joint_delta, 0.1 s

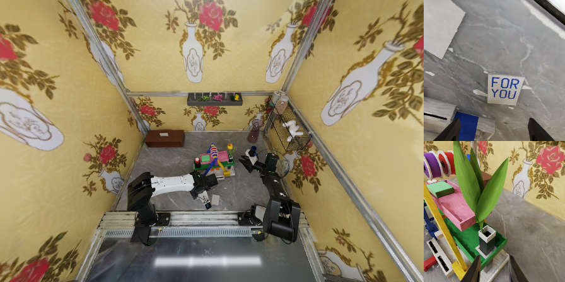R joints -17 68 32 2 -64 -34, 307 -245 196, 62 74 -24, 77 -63 5, 30. L joints -68 101 67 -55 -10 83, 147 25 67, 19 4 -98, -49 87 -6, 69. Camera -134 -53 893, 65 0 -76, 0 -100 -1

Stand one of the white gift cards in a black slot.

R500500500500500500499 L487509491491472519501
